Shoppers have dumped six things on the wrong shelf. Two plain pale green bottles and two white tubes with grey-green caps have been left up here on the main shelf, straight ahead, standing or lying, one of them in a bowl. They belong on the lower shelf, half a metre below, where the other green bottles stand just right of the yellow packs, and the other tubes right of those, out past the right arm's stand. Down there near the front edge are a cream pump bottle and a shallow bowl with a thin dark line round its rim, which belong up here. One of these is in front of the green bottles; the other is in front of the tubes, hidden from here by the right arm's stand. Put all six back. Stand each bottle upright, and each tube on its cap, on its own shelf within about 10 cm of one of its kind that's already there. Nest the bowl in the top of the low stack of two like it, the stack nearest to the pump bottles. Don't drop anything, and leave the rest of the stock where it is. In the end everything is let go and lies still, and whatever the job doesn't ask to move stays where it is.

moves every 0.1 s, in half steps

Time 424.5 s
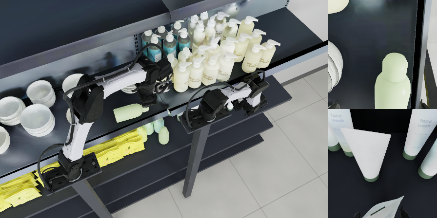C558 R610875509464554576590498544035 L479756426484597520534524409075

R470502499505496513490 L504518500494500499500
R481502498503498508490 L504518500493500501500
R487502499 L503518497491500500500
R487502499 L505518498494500499500
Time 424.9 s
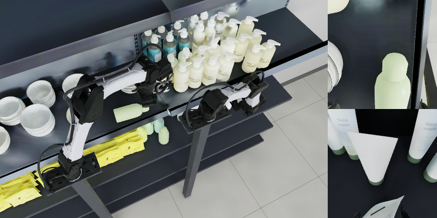C558 R608876509462552576589500545035 L479756426484597520534524409075

R487502499 L504518500494500499500
R488502497 L503518499493500501500
R488502497 L503518497493500501500
R488502497 L505518498493500501500
R487508494 L505518498491500500500
R488512492498500504490 L505518498492500498500
R488512492 L507518499494500499500
R488512492 L504520500494500499500
R488512492498500504540 L503520499493500501500
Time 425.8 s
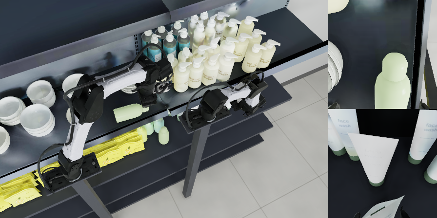C558 R608876509461551577589500545035 L479755426484597520534524409075

R488512492498500504540 L503520497491500500500
R488512492497502503537 L503520497491500500500
R492508494497502503507 L505520498493500501500
R494506495 L504518500493500501500
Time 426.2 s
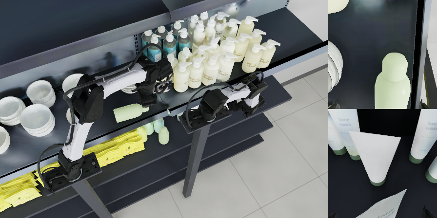C558 R607876509461551577589500545079 L479755426484597520534524409075

R492506494 L504520500493500501500
R492506494 L506518501494500499500
R492506494 L507520499494500499500
R499490482 L506548492486498511500
R507472470 L507578485479496521500
R518464475 L508582488481494522500
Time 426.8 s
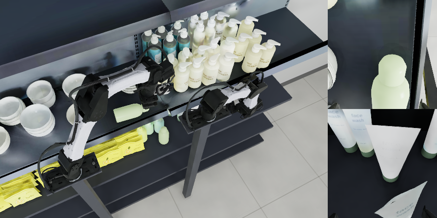C558 R602878504458552574589508545079 L478761425478596514533521408075

R553436480507500490500 L507580490483492523500
R575418475511500485500 L506566496487492523500
R573422474511498485500 L505556502491492520500
R565434473512498483500 L500556504493494519500
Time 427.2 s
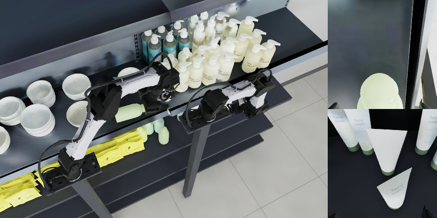C558 R608870499459553574589508544079 L479770424466594506533518407075

R553448471511496485500 L498548504494494517500
R543456469510496487500 L498542504495496515500
R544460476510498487500 L500536504497496512500
R545458483511498485500 L499528502498496508500
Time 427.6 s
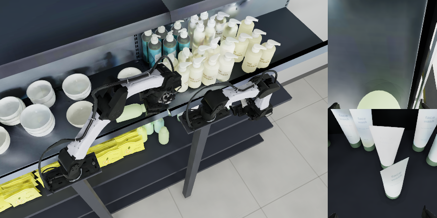C558 R610867493459552574589506545079 L478774425460592504533519407075

R544458490508498486500 L500522500498496505500
R542460491508498488500 L501518498
R542462491508500488500 L501520498
R540466490507500490500 L499522497498498505500
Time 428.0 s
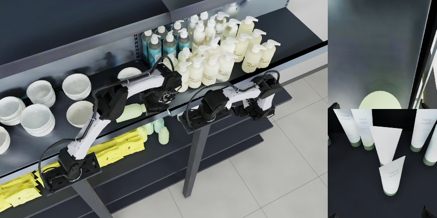C558 R612865491458552574589505546079 L478774425460592505533519408075

R539466487507500490500 L500522496498498505500
R540466490507500490500 L500522496496498505500
R541468497508500488500 L500522496496498505500
R540468503508502488500 L500522496496498505500
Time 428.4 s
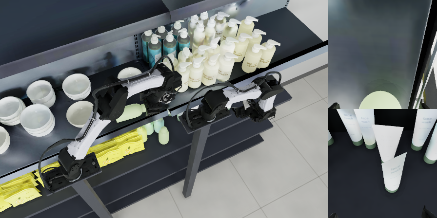C558 R612864489458552574588505546079 L478774425460591505533519408075

R540470505507502490500 L500522496496498505500
R536470503506502492500 L500522496
R536472503506502492500 L500522496
R536472503506502492500 L500520496
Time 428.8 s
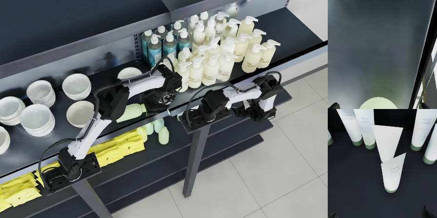C558 R612864489458552575588504547079 L478776425458591503533519407075

R536472503506502492500 L501510498
R538472504506502492500 L503504499
R538472504506502492500 L503504499
R538472504507502490500 L501506498
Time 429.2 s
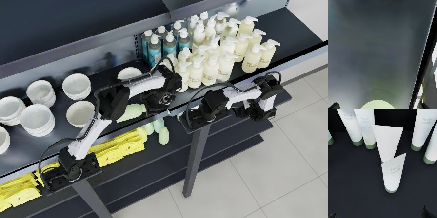C558 R612864489458552574588505547079 L478776425458591503533519407075

R538472504507502490500 L501506498
R538472504507502490500 L501506498
R536472503506502492500 L501506498
R536472503506502492500 L501506498
R538472504507502490500 L501506498
R538472504507502490500 L501506498
R538472504506502492500 L501504498
R536472503506502492500
R538472504507502490500
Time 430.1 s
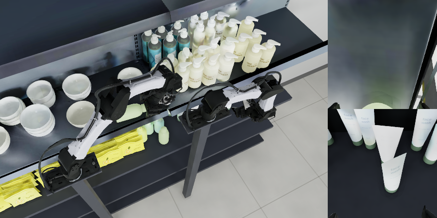C558 R612864489458552574588505547079 L478777425458591503533518407075

R538472504507502490500
R538472504506502492500
R538472504506502492500
R538472504506502492500
R538472504507502490500
R538472504507502490500
R538472504507502490500 L501502498500500500460
R538472504506502492500 L501502498500500500460
R538472504506502492500 L501500498500500500460
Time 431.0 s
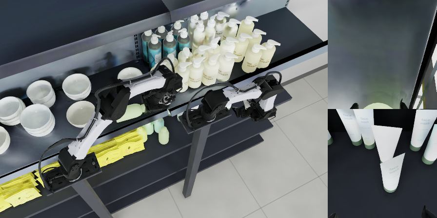C558 R613863489459552575588503547079 L478776425458591503533519408037

R533476504506502492500 L501502498500500500463
R524480505505502494500 L501502498500500500465
R523482504502502495500 L501502498500500500465
R521482503 L501502498500500500465
R521482503
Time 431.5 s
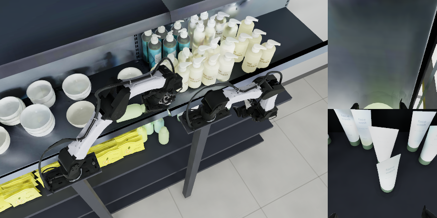C558 R614863489459552575589502546079 L478776425458591503533519408036

R519482502
R519484502 L498488499502500495490
R517486501 L496476500505500489490
R513490500 L488454497508500482490
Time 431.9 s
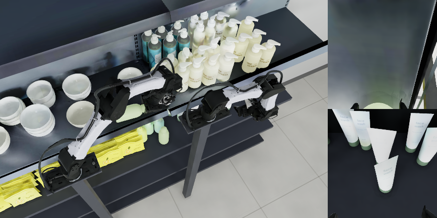C558 R615862490460552575589501546079 L478776425459591505533520408036

R513492500 L484434501510500474490
R513492500 L486416498512500464490
R513492500 L486406496514502456490
R513490500 L482400496515502452490
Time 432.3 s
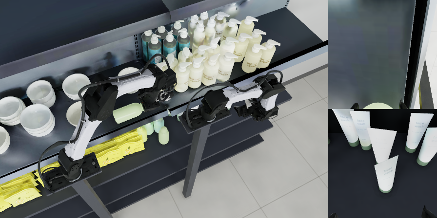C558 R615862489460552575589502546079 L479770424474596510537519409036

R513490500 L478398494517504453490
R511492501 L476404491519504454490
R509494500 L477410487520504452490
R507494499 L474416484518504451490
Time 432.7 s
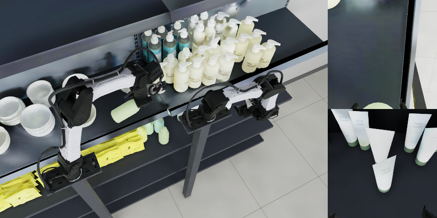C558 R616861490460552576589501546079 L477757422503598520543517411036

R507494499 L475418482518506451490
R507494499 L474420479520506452490
R506494501 L478422477520506452490
R506494501 L479424473521506450490
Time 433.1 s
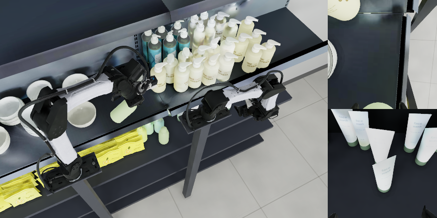C558 R616861489460552576589501546079 L474748419527592529547514413036

R506494501 L482426472521506450490
R506494501 L481430469521506450490
R506494501 L484434468519506449490
R506494501 L486440469517506453490
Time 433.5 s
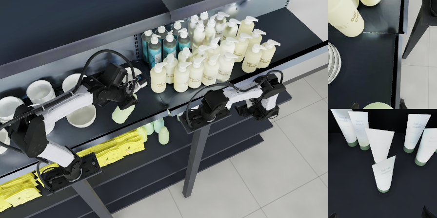C558 R616861490460552576589501546079 L472740415547580537549511414036

R504496500 L489446471516506457490
L494460480511504470490
L497470488508504482490
L497476497505502489490
